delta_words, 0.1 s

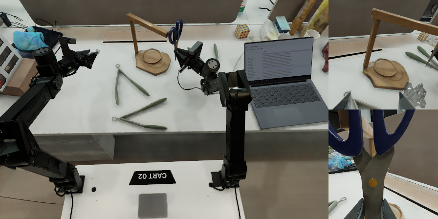R 58 689 686, -78 -20 59, 60 6 80, 19. L -296 604 592, 58 23 79, 81 -29 -51, 46. Camera 847, 0 88 48, 100 0 0

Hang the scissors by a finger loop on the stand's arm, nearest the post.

R left 11 down 11 away 8 ccw 1 tipleft 1 close 19 L right 0 close 1
